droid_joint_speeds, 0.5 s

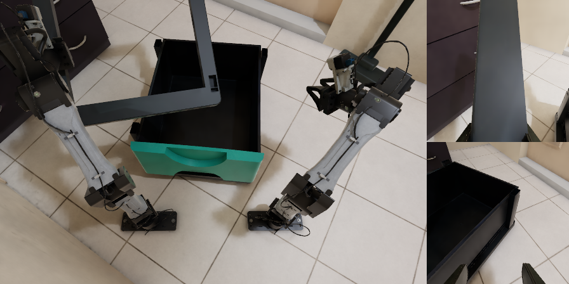R joints -42 83 108 -81 -60 -52, 300 -301 412, 78 46 -41, 51 -86 -1, 50. L joints 34 89 129 -56 18 10, 354 409 522, 93 27 -27, 25 -96 -9, 41. Camera -179 -5 994, 46 0 -89, 0 -100 0

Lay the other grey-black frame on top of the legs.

[0.00, 0.00, 0.00, 0.00, 0.00, 0.00, 0.46, -0.42, 0.05, -0.21, -0.08, -0.09, -0.06, 1.00]
